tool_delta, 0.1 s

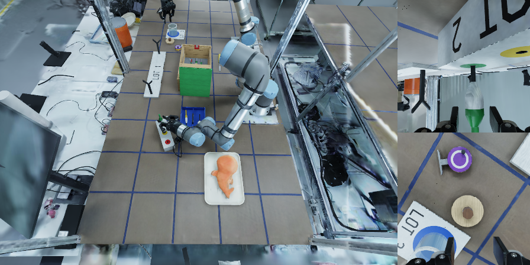R -237 825 1523, -1 100 0, -83 -1 -55, 46. L -202 902 587, -74 31 60, -63 0 -78, 39. Camera 1014, 3 87 48, 100 -3 0

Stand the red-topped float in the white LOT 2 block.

R500500500500500500501 L481500470500500500499
